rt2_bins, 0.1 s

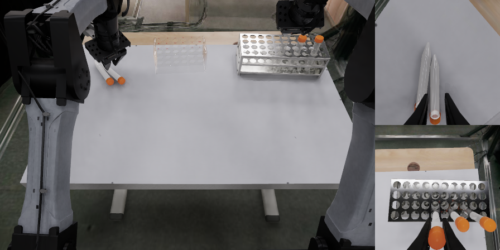R 538 -254 147, 52 -6 -86, -4 -100 4, 19. L 535 233 40, 19 20 -96, 68 -73 -2, 26. Camera -60 9 559, 59 0 -81, 0 -100 0

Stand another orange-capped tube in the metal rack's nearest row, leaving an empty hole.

0 128 128 123 128 128 128 208 128 128 128 128 128 128 186
